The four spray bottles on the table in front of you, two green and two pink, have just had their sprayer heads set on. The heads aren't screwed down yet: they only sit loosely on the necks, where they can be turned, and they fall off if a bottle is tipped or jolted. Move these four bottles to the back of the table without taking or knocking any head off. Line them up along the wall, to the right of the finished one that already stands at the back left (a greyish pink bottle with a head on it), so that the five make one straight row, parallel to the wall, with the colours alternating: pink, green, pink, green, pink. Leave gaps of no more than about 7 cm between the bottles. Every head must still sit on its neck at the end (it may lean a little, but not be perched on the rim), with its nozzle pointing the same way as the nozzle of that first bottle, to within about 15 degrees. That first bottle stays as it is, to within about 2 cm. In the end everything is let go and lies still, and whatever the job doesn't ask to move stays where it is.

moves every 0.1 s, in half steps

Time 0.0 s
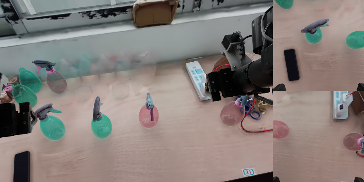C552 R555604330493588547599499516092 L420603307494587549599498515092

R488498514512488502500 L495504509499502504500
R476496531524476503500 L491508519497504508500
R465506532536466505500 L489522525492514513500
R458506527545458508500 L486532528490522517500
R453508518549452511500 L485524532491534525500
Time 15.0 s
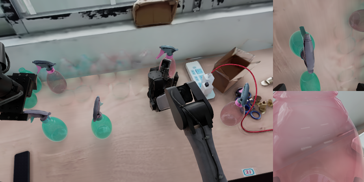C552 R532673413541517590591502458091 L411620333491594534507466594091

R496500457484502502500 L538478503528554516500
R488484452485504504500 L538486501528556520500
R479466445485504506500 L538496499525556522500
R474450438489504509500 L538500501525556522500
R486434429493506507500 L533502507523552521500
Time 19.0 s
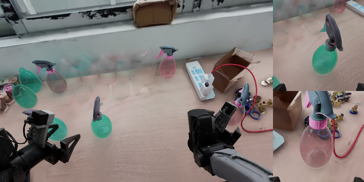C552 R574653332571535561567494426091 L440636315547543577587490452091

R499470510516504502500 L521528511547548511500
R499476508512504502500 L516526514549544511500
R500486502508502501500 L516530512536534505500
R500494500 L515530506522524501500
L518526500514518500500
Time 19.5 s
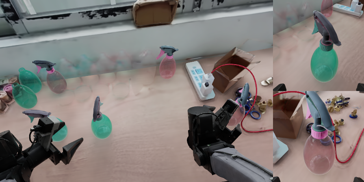C552 R573649333572531562566500424091 L441642318559533574578502437091

L516526498506514497500
R500506498 L517530494503512496500
R500506498 L519532493501512494500
R500506498 L519534491499510494500
R500506498 L519534491497510494500
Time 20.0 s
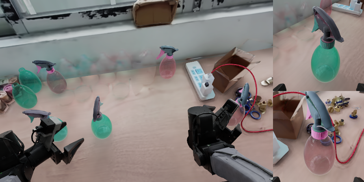C552 R573649333572531562566500424091 L441645319561532573576502435091

R500504498 L519532491497510494500
R500504498 L519526491499510494500
R500504498 L520522489501510496500
R500504498 L520518489501510496500
R500504498 L520518487501510496500
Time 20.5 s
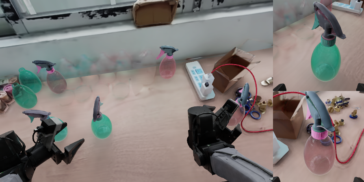C552 R573649333572531562566500424091 L440647320561533572576501435091

R500504498 L520518487499510494500
R500504498 L520518487499510494500
R500504498 L517514490499508496500
R500504498 L513506494500506498500
R500504498 L506500497
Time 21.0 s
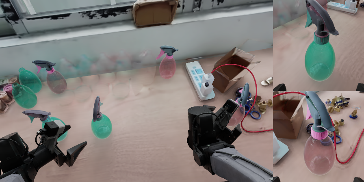C552 R573649333572531562566500424091 L443649318564532570574499432091

R500504498
R500504498
hold
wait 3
R515512510508514501500 L499500524516500502500
R530524520518528500500 L499500548531502506500
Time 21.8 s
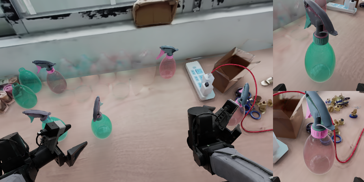C552 R574650334573532561565499424091 L443650319565530570573502431091

R536546529517538496500 L511522554528504500500
R540550534517544492500 L517528553523506497500
R533532539523544493500 L518526545519504495500
R538526544524548489500 L521522551517506494500
R545532539518552484500 L524522560517506492500
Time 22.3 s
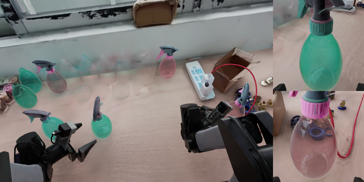C552 R579664339584529545549494413091 L448661325570524567569503428091

R550532531512550484500 L524520562515504492500
R550530519508544483500 L517512567517498494500
R547520509506536483500 L512496562517496496500
R546518504502532484500 L512494558515494496500
R540512501500526486500 L509492554513492496500
